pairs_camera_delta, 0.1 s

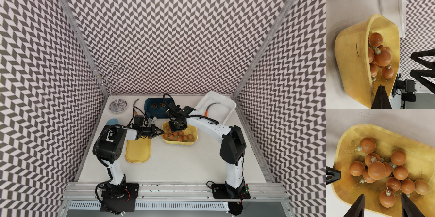R 83 131 871, -7 41 91, 96 -21 17, 47. L -6 161 905, 93 11 35, 36 -48 -80, 0. Camera 882, 0 -63 -78

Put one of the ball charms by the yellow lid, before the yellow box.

R: position x=-7 y=-1 z=+4 rotation rx=+0.0 ry=-1.3 rz=-2.4 grip=-1 | L: position x=-1 y=+7 z=+10 rotation rx=+0.3 ry=-1.7 rz=-0.5
